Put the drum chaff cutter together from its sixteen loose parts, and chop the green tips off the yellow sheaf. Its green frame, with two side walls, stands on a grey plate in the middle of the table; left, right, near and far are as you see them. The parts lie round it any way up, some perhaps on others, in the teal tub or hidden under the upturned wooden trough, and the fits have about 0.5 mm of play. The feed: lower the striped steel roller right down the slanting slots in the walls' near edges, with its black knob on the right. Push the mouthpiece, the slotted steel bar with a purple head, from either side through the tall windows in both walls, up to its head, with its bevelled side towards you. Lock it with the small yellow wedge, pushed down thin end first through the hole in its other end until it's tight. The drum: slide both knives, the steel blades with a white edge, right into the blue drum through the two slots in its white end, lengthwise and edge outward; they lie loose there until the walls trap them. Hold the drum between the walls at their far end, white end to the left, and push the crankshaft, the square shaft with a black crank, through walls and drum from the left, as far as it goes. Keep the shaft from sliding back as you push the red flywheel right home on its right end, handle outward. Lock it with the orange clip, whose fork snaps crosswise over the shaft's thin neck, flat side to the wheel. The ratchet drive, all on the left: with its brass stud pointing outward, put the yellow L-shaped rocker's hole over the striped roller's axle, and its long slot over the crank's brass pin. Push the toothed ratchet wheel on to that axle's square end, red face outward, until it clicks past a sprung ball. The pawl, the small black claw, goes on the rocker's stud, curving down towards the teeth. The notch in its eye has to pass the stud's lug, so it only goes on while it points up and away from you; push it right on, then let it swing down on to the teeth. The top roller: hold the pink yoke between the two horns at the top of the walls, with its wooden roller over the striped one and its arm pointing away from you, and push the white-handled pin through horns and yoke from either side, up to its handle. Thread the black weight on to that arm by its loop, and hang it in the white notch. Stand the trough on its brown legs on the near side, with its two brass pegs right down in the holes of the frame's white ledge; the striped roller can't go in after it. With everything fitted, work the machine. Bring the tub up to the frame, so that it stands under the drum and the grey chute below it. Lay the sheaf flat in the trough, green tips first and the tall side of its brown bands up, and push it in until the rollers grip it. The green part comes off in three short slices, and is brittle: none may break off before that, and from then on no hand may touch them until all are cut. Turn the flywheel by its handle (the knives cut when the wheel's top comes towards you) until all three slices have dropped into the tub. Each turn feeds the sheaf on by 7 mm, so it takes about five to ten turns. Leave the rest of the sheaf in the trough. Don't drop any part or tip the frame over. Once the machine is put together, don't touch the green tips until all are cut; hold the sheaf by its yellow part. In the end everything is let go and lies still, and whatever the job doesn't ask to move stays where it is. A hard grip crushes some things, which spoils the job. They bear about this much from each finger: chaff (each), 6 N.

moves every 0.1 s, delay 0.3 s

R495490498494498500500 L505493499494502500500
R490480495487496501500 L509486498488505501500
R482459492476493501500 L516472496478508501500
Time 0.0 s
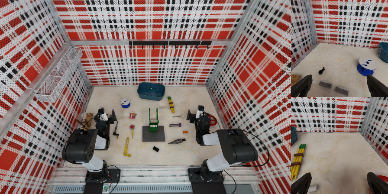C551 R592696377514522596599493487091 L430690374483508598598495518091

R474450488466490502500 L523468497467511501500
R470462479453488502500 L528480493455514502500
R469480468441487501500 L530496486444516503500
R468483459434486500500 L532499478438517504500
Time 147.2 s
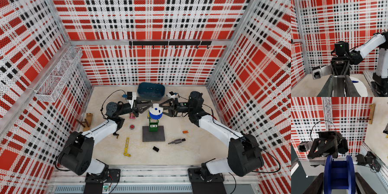C551 R519647349400501498501600499047 L509632348596472509510504401018

R501498501 L502507500496502502490
R501498501 L501506502497501502490
R500498501 L500505502497501502490
R500498500 L500504502497501502490
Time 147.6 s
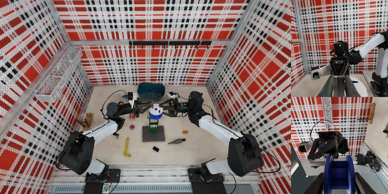C551 R519647348400501498501600499047 L510632347596472508509504400018

R500498500 L500505501497501502490
R500498500 L500503501496503501490
L500501502495504501490
R500498500 L501501501495506501490
R500498500 L502501501496506501490
L501504500497505501490
L501507500498503501490
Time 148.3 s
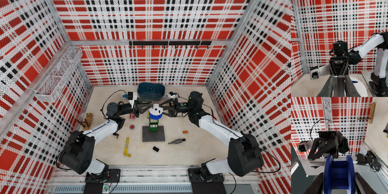C551 R519647348400501497501600499047 L510632347596472506507501400018

L501506500499502502490
L501506500
L501506500
L501506500
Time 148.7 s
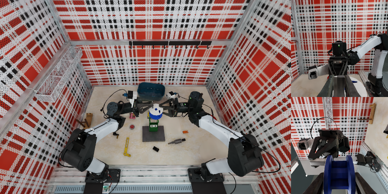C551 R519646348400500497500600500047 L510632347596472504504500400018

L501506500
L501506500499502502490
L501506500499502502490
L501506500
L502507506497500506490
L503507511495499509490
L502507512495500508490
L501506512496501506490
L500509512496501504490
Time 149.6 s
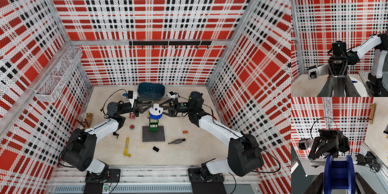C551 R519646349400500498500600500047 L510633348597475504503499400017

L500512511495500504490
L501512510495495503490
L502509508496490502490
R500501498 L501506506498490502490
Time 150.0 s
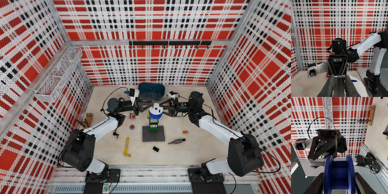C551 R519646349400500500500600501047 L511634349598479501500496400018

R500501498 L501509507497492502490
L500508508497497501490
L500507506497500501490
L501507504497501501490
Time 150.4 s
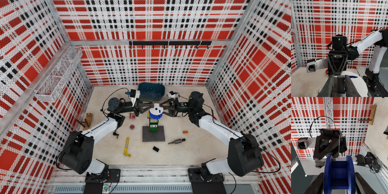C551 R519646348400500498500600501047 L511635348598481504503495400018

L503506500498502501490
L503506499498502501490
L502505500
L502505500
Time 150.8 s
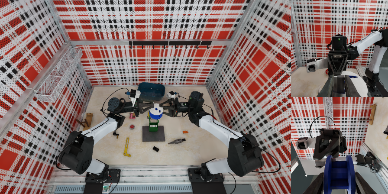C551 R519646348400500498500600501047 L511635348598481503502495400018

L502505500
L502505500
L502505500
L502505500
L502505500
L502505500
L501502500499500500490
L500499501500500500490
hold
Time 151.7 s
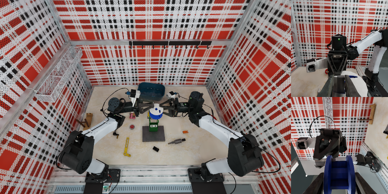C551 R519646348400500498500600500047 L511636348598481503502494400018

hold
L500499501500500500514
L500499501500500500512
L500498501500499499510
L500496499
L500496499
L500496499
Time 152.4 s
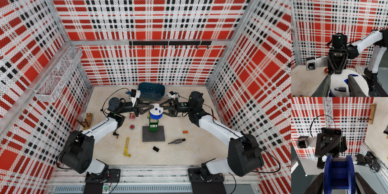C551 R519646348400500497500600501047 L511636348598482503502491400029

L500496499503499499500
L500496499
L500496499
L500496499
L500496499
L500496499
L500497499
L500497499
L500497499
L500497499
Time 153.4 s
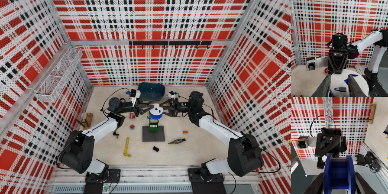C551 R519646348400500498500600501047 L511636349598482503502492400029

L500498499
L500498499
L500498499
L500498499
L500498499
L500498499
L500498499
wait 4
L494496500500494501500
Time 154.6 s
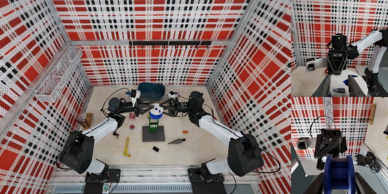C551 R519646349400500498500600501047 L511636348598482503502493400029

L488492500501489502500
L473497500499488502500
R500504497 L460504504496488501500
R500505497 L453522518482482501500
R500505497 L453533526470477501500
R500505497 L456535527462474500500
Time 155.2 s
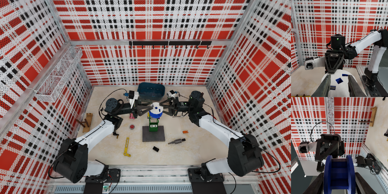C551 R519645349400499499499600503047 L506634345598483509509495400029

R500505497 L455535531459471499500
R500505498 L454538534457469499506
R500505498 L453544536455468499506
R500504498 L452547534454468499506
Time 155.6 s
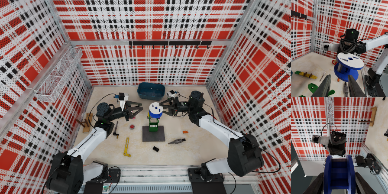C551 R519645349400500499500600502047 L491643351593493537533464413030

R500504498 L451549533454468500500
R500503498 L450546531455468500500
R500503499 L449539530457468500500
R501502499 L449537529458468500500
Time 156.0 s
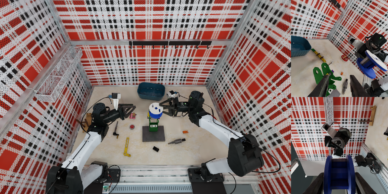C551 R519645349400500499500600501047 L480656358580513558552436443036

L448541528458467500500
L448543525458467500506
L447543523458467501506
L446541522458467501506
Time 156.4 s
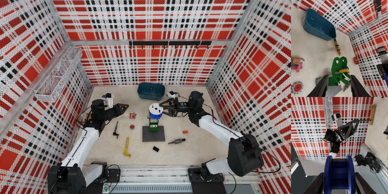C551 R519646349400500498500600500047 L466669367559545567563423496037

L446540521459467501500
L446540518459467501500
L447541515458467502500
L447540513458467502500
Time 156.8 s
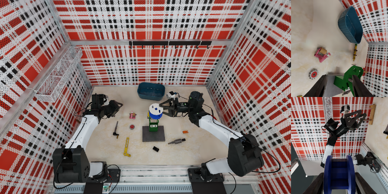C551 R519646349400500498500600500047 L453681375540572556559433545044

L447540511457467502500
L447541508457466502500
L447541504456466502500
L457546497461471503500
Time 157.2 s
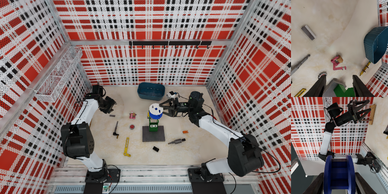C551 R519646349400500498500600500047 L440692384526591533542459581044

L466551492466475502500
L482547484475483502500
L491539486484489502500
L492523490492492502500
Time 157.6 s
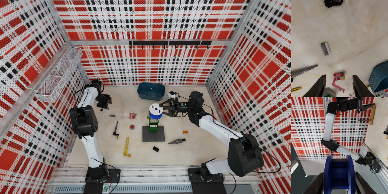C551 R519646348400500498500600501047 L429706389520598507521489597044

L492514493495494502500
L491510496496495502500
L491508497497495502500
L491508496497496502500
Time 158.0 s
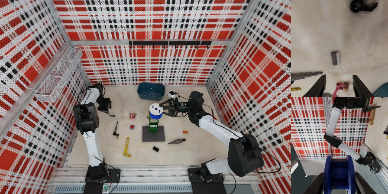C551 R519646348400500498500600501047 L429711386520598501516496599044

L491508496497496502500
L493508496496497502500
L494506496497497501500
L495505497497498501500
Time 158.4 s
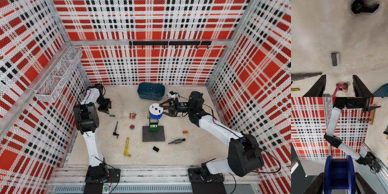C551 R519646348400500498500600501047 L429712386519598501515496599044

L496503498
L498501498
hold
L501498499
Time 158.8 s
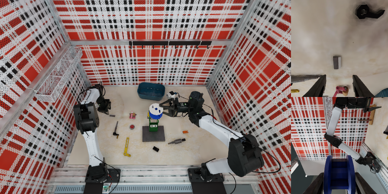C551 R519646348400500498500600501047 L427713386517598499513499599044

L501498500
L501498501
L500498501
L500498502
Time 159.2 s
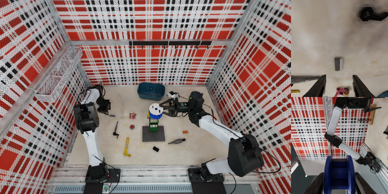C551 R519646348400500498500600501047 L427714385518598498513500599044

L500498502
L500498502
hold
hold
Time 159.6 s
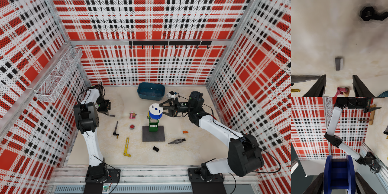C551 R519646348400500498500600501047 L427713385518598498513500599044

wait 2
L502509500
L503515499
L503519499
L504521498
L504520500
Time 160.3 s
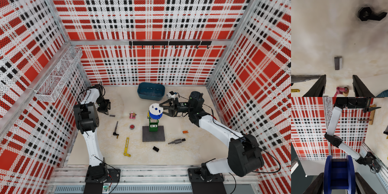C551 R519646348400500498500600501047 L427714386517598498513499599044

L504518501
L504517500
L504514500
L504513499
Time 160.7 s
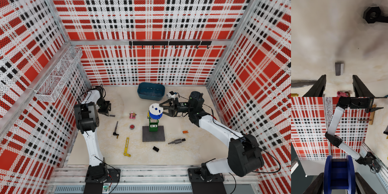C551 R519646348400500498500600501047 L427718385517598498513500599044

L504514500
L505515499
L505513499
L505510498
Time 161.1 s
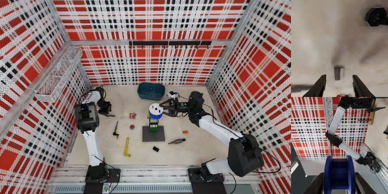C551 R519646348400500498500600501047 L427721385517598499512499599044

L505508498
L505507498
L505507498
L505506498
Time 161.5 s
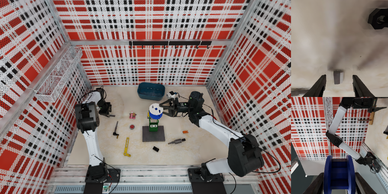C551 R519646348400500498500600501047 L427722385517598499512499599044

L505505498
L503503500
hold
hold
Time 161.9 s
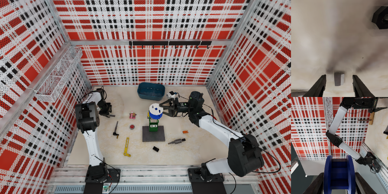C551 R519646348400500498500600501047 L428723385517598498512500599044

hold
L500502499500500499500
L499504499
L499504499
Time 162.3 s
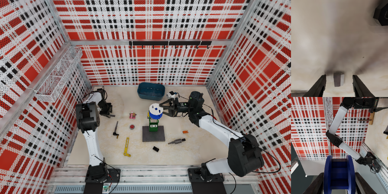C551 R519646348400500498500600501047 L428724385517598498512499599044

L499503499
hold
hold
L499501500500501500464
L499501500501501500464
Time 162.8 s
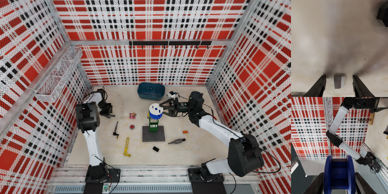C551 R519646348400500498500600501047 L428724385517598498512500599044

L499501501501501500479
L499500500501500500491
L499500500501500500491
L500500500501501500491
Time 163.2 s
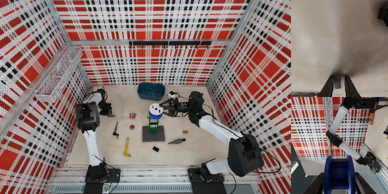C551 R519646348400500498500600501047 L429724385517598498512500599017

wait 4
L499492500500500499490
L499483499
L504465498502503499490
L507448497504505499490
L515431495510512498490
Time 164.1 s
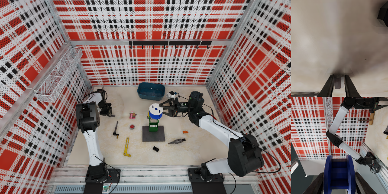C551 R519646348400500498500600501047 L429724384518598497513500599017

L522417492516518497490
L531414488520525496490
L537420483521529496490
L539431478521531496490
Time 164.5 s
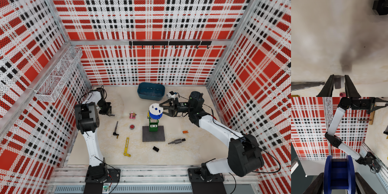C551 R519646348400500498500600501047 L430713383519598501519495598017

L540436478522533496490
L540437479523534496490
L541435481525534497490
L541437480527535497490
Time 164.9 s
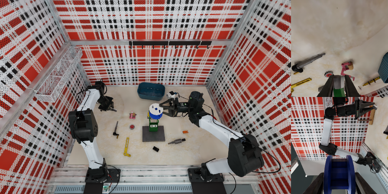C551 R519646348400500498500600501047 L443690378526595517547472584017

L541439478527535497490
L541441479528534497490
L541441480529534497490
L541443480530534498490
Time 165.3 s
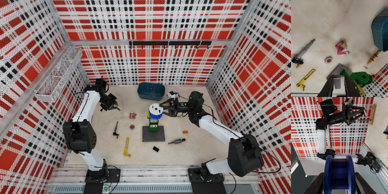C551 R519646348400500498500600501047 L453676373534590527567457560017

L541443481531534497490
L541443482532533497490
L541443482534533497490
L541443482535533497490
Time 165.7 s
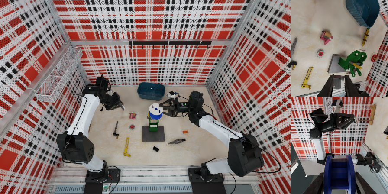C551 R519646348400500498500600501047 L465662366546582534580445525017

L541441482537533496490
L540442482538532495490
L540441482539531495490
L540442481540531494490
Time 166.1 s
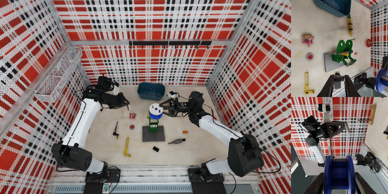C551 R519646348400500498500600501047 L478650360560571537579442482017

L540443480540530494490
L540445480540530493490
L539446479541529493490
L539447479542528492490
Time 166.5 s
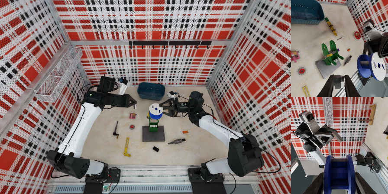C551 R519646348400500498500600501047 L488641355571560536569449449017

L538448478543528491490
L537448477543527490490
L536448476544527489490
L536451475545526488490
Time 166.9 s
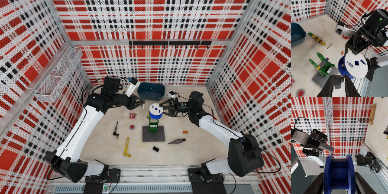C551 R519646348400500498500600501047 L502632349584545530546468417017

L536454474545526487490
L531466476542523487490
L527475478539520486490
L516488484530513488490
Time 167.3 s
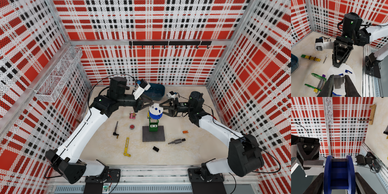C551 R519646348400500498500600501047 L514627344593532519522494403017

L508491488524509489490
L501485491519505490490
R499498501 L499485492515503491490
R499498501 L499485493511503493490
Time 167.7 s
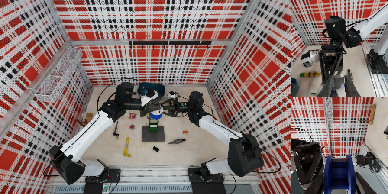C551 R519647348400500498500600500047 L519632341596525513510510401017

R500498501 L499485494509502495490
R500498501 L499484495508502496490
R500498501 L499485495507502496490
R499498501 L499484495507502496490
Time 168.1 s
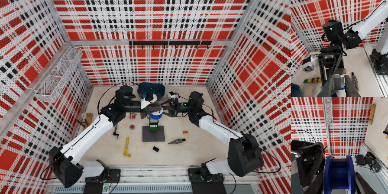C551 R519647348400500498500600500047 L519632340597520513509517402017

R500498501 L499484495507502496490
R500498501 L499485495506501496490
L499486495505501497490
L499488495504501497490
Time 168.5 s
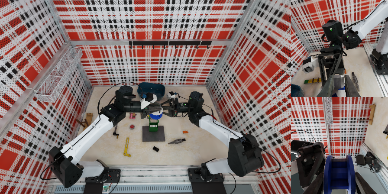C551 R519647348400500498500600500047 L520632340597520512509518402017

L499491496503501498490
L500495498
hold
hold
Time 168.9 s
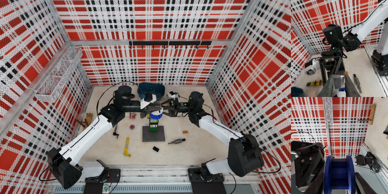C551 R519646348400500498500600501047 L519629339598516512508523403017

hold
L499503501500501501490
L498506502500502502490
L498507502500503503490
L498507503499502503490
L499507504498501503490
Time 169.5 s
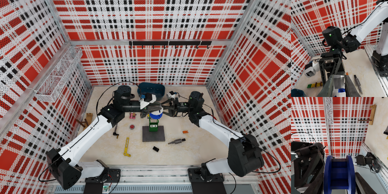C551 R519646349400500498500600501047 L519629338598516511506524403017

L499505506
L499504506
L498503507
L498503506
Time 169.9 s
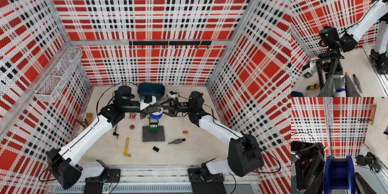C551 R519646349400500498500600501047 L519630337598517508504525403017

L499502503
hold
hold
hold
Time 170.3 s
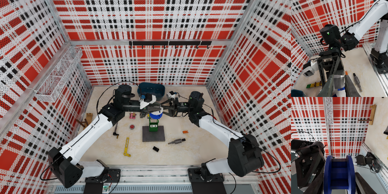C551 R519646349400500498500600501047 L519630339598518509504523403017

hold
L501501501
L501502501501500499490
L501505501
L501507501501501499490
L501508497499501500490
L502509494497501500490
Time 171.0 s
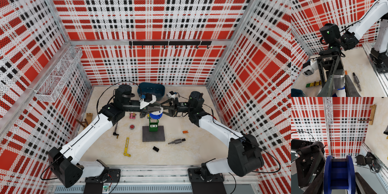C551 R519646349400500498500600501047 L519630339598518509504523403017

L502509495497501500490
L501509496493501500490
L500507497489500499490
L499507499485500499490
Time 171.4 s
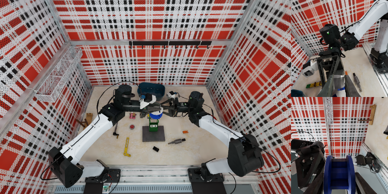C551 R519646349400500498500600501047 L519631339598518508504523403017

L500508501483501499490
L500509503484501499490
L500510505485500499490
L500508503489500499490
